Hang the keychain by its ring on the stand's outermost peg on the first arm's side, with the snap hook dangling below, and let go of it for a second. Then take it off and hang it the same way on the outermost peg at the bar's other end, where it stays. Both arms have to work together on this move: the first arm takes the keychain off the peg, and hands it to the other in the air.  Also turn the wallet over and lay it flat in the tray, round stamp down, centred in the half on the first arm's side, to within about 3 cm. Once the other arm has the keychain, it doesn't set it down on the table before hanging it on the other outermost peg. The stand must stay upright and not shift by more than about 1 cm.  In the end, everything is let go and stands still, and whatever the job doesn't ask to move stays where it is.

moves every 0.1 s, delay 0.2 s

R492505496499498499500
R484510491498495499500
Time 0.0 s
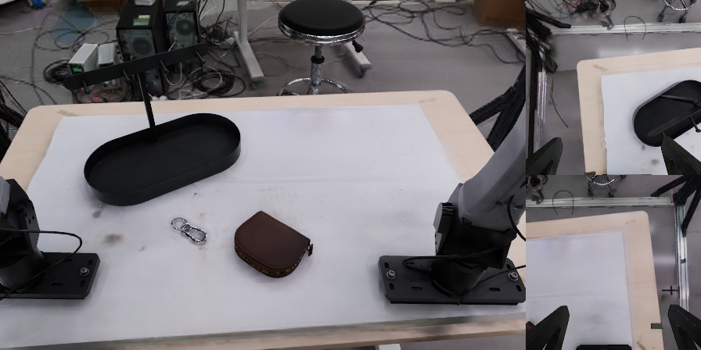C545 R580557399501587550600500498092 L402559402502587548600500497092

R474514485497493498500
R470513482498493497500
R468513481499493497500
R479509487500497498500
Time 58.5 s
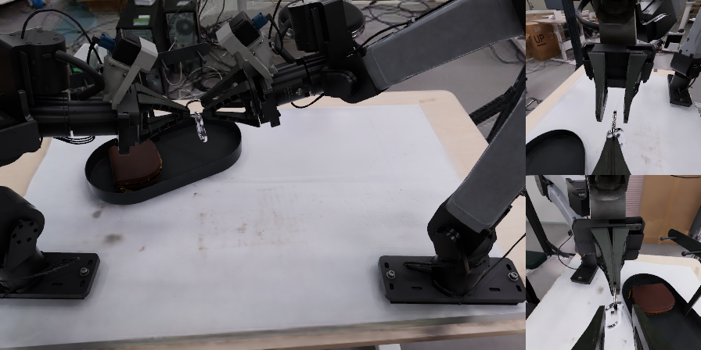C545 R477586372404520479478500598026 L472587371593520530531500405002

R500501500500500500474
R500501499500500500474
R500501500500500500493
L500500498
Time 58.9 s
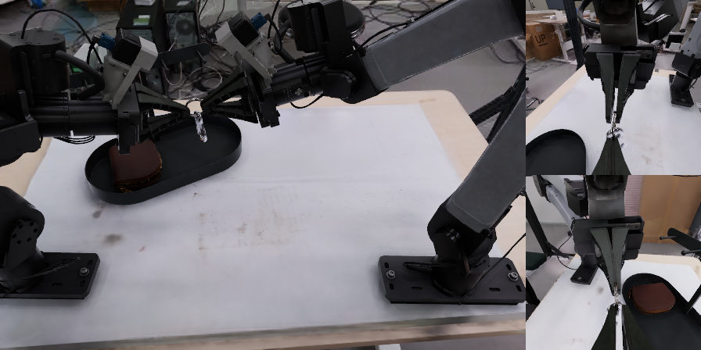C545 R477586372404520479479501598004 L472587371593520531532500405002

L500500498
L500500498
L500500498
L500500498
L500500498
L500500498
L500500498
L500500498
L500500498
L500500498
L500500498500501500529
L500500498500501500529
L500500498500501500518
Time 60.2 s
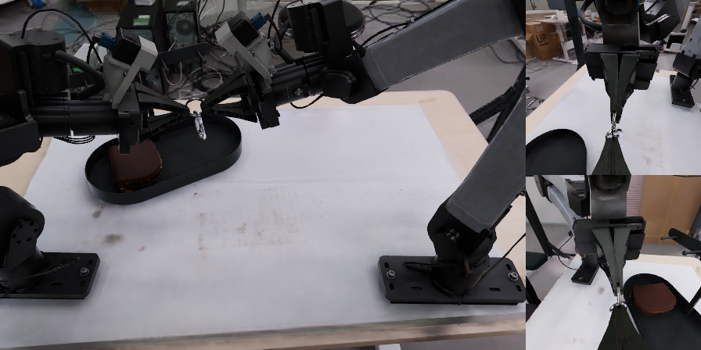C545 R477586372404520479479501598002 L472587371593520531532500405006

hold
hold
hold
L495499499
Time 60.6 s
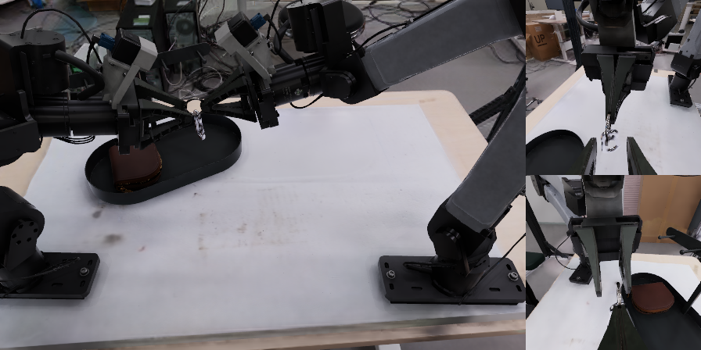C545 R477586372404520480480501598002 L472587371593520530531499405029

L491498497
R501501504500500499499 L482491490
R502501510500501498499 L473485485
R503503524501502496499 L477478484504501498500
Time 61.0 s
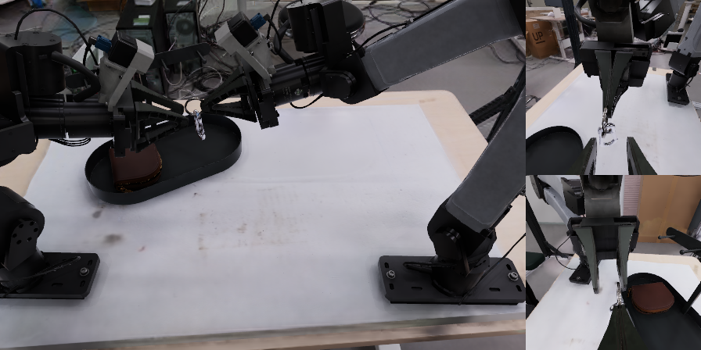C545 R477587372404520480480501598002 L470588369593522530531497405029

R503501538504503496499 L486470485507503497500
R503499547506504496499 L491466486508504496500
R503498544507503497499 L494472491508502497540
R502496539508502498499 L498478495507502497540
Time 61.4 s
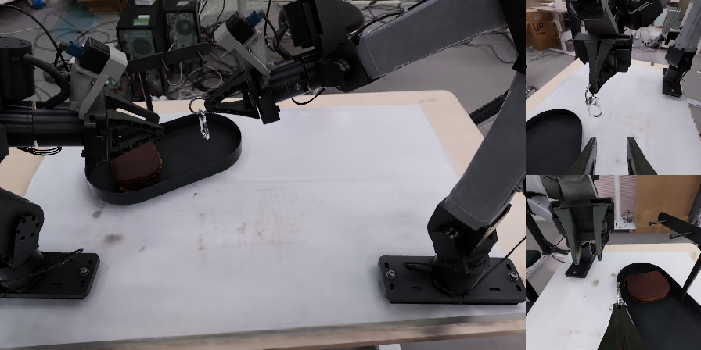C545 R478590379405527482484508598002 L462588365592524530532495405029

R501496533508501498499 L500482498506501498540
R501496528507501499499 L499484499505500499523
R500495524507500500499 L499484500505500499512
R501496521505500500499 L499483500505500498500
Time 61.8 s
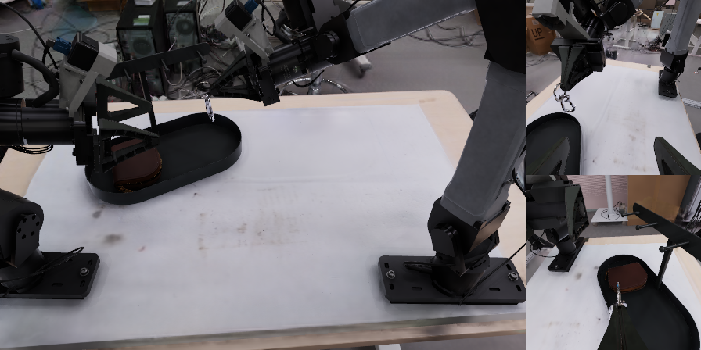C545 R478591390407533486487506599002 L461586363593523529530496405084

R501496519505500500499 L500486500504500498500
R501496516504500501499 L500492501
R500495515504500501499 L500495501
R501495511 L500497501
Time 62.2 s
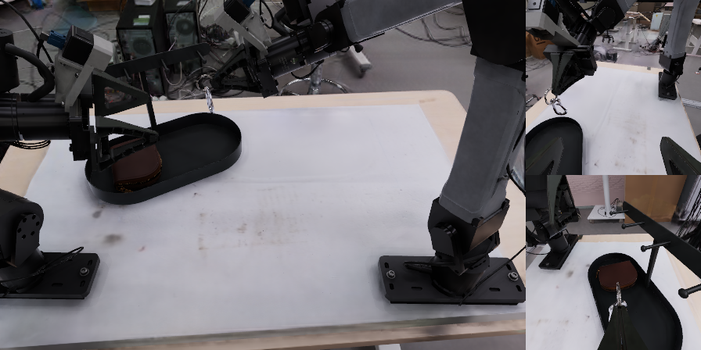C545 R478591395407534487488504599002 L461583363593521529530499405090

R501495512
R501496512
R501496512
R502496509
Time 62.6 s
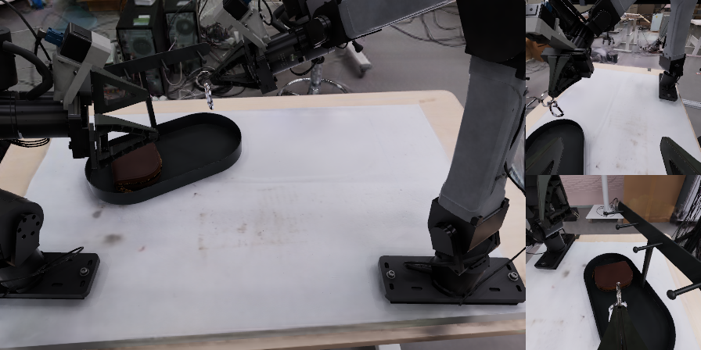C545 R477591398407535488488503599002 L461582363593520529530500405090

R502496506
R502495506
R502495505
R502495505
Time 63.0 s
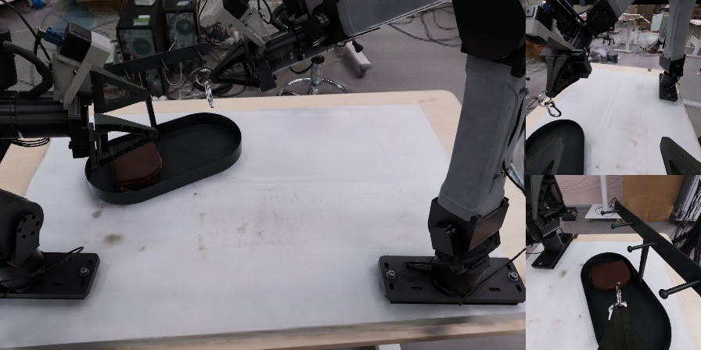C545 R477591399407535488489503599002 L461582363593520530530500405090

R501496504
R500498501
hold
hold
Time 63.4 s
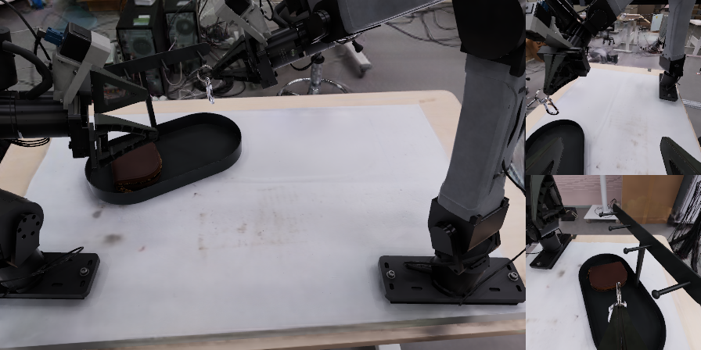C545 R478590400407534489488501599001 L461582363593520530530500405090

hold
hold
R500500507
R499500513
R498499520
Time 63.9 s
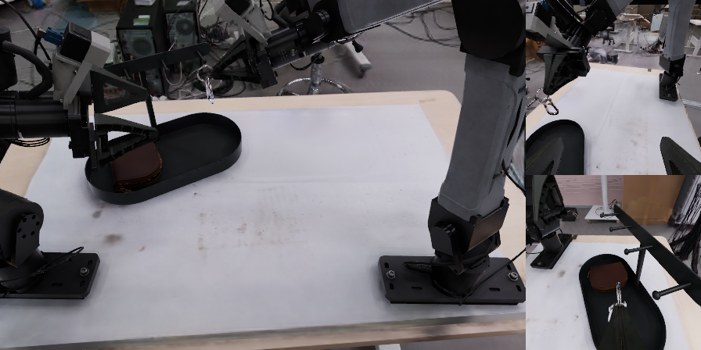C545 R478590400407534488488501599001 L461582363593520530530500405091

R498499520
R498499515
R498499512
R498499510
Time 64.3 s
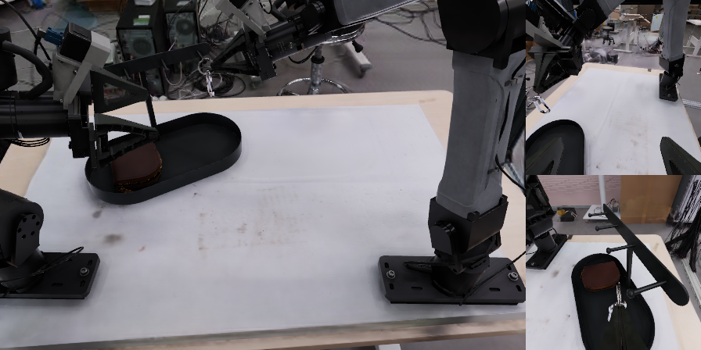C545 R477590407407534489489502599001 L461582363593520530530500405091

R498499509
R498501507
R496503505500499501499
R495505505499498502499
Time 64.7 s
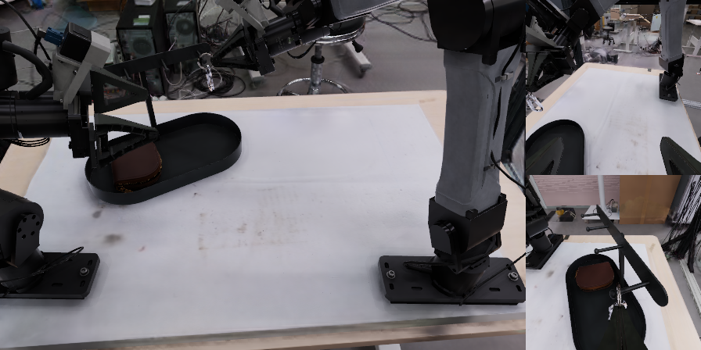C545 R477590410407534489488501599001 L461582363593520530530500405091

R495505505
R496503504
R498500502
hold
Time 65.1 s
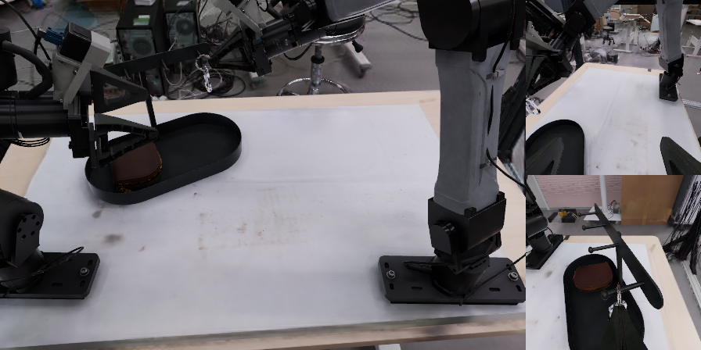C545 R475591412407533487487502599001 L461582363593520530530500405091

hold
hold
hold
hold
hold
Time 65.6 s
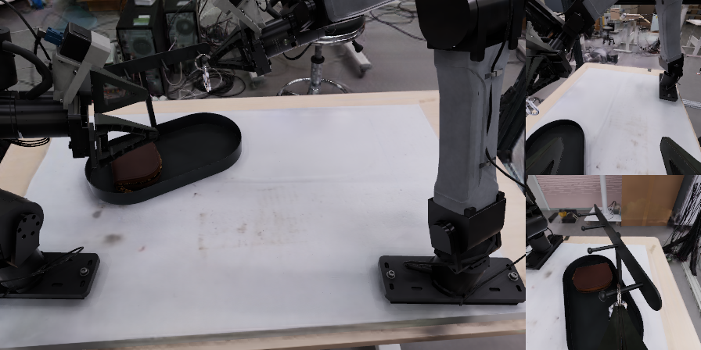C545 R475591412406532486486502599001 L461582363593520530530500405091

hold
R500500500500500500514
R500500500500500500512
R500500500500500500508
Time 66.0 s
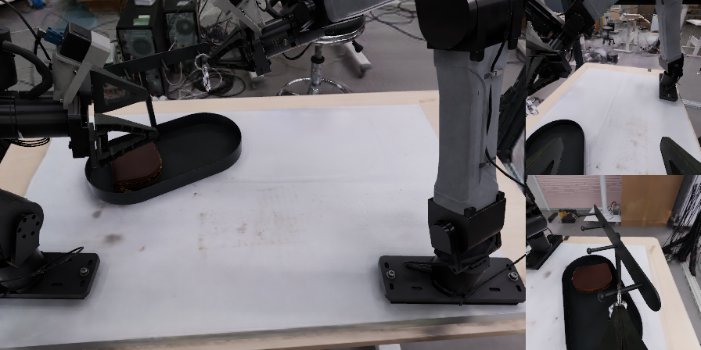C545 R475591412406532487486502599003 L461582363593520530530500405091

hold
hold
hold
R501496499
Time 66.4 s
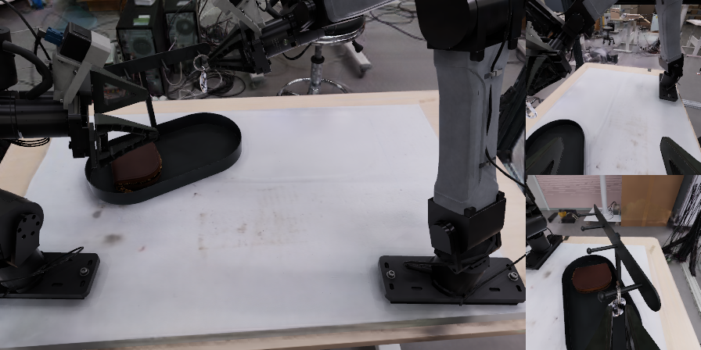C545 R475591412406532487486502599013 L461582363593520530530500405091

R503492498
R512489499
R520486500
R524480499503500502500
R522474496506499503500
R519470493507498503500
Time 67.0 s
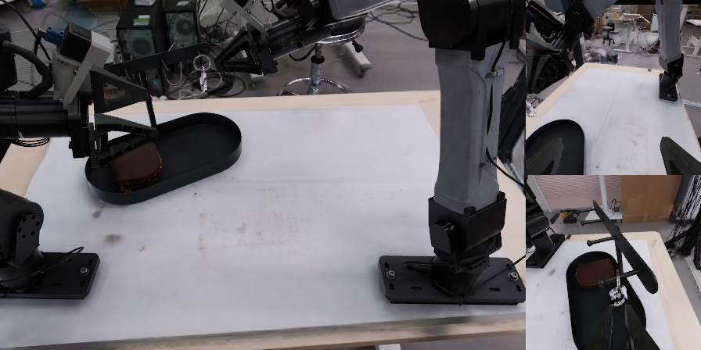C545 R479593413407534486488507599013 L461582363593520530530500405091

R516472491507498503500
R513475493507498503500
R510478494506498503500
R509480494506498503500
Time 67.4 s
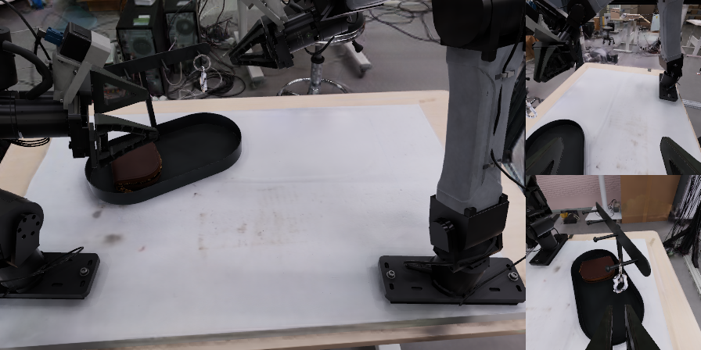C545 R485589413407534486488507599013 L461582363593520530530500405091

R510481495506499503500
R510482495505499502500
R511482494504499502500
R508484495505499502500
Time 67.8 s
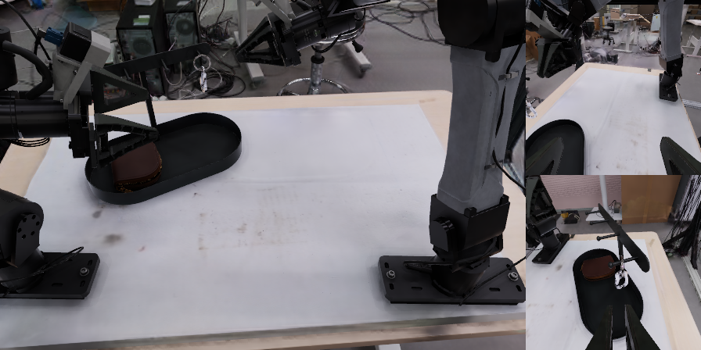C545 R488588412407533486488506599013 L461582363593520530530500405091

R505483495506499502540
R503483495505498502540
R502483494505499502540
R501483495505499502540
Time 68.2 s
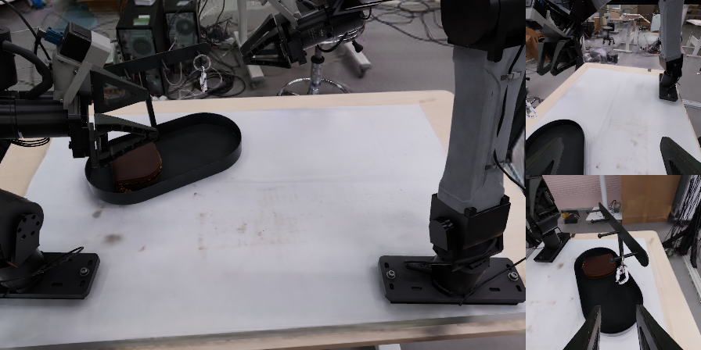C545 R490588412407533486488507599042 L461582363593520530530500405091

R501485495504499502529
R501488496503499502510
R501494497
R501499498
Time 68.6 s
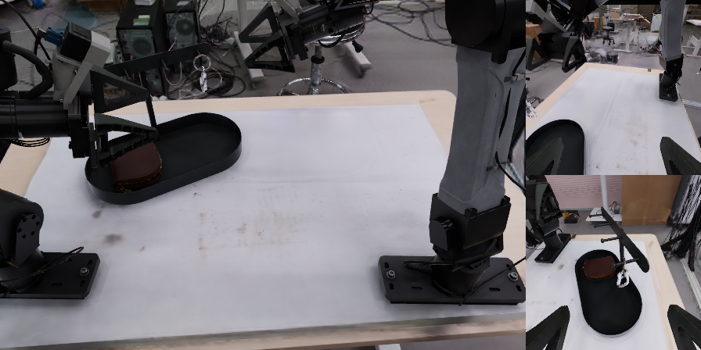C545 R490585412406532486487503599091 L461582363593520530530500405091

hold
hold
hold
hold
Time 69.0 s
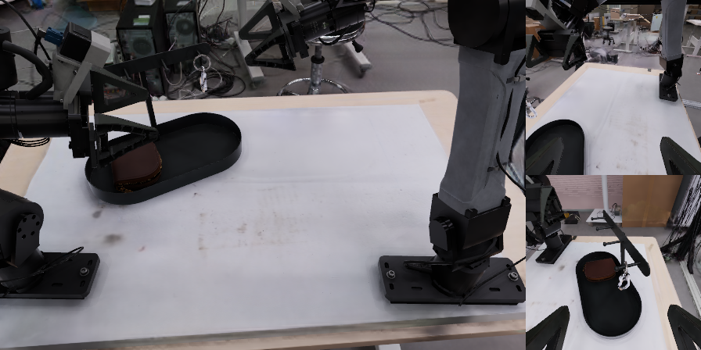C545 R490583411406532486486502599091 L461582363593520530530500405091

hold
hold
hold
hold
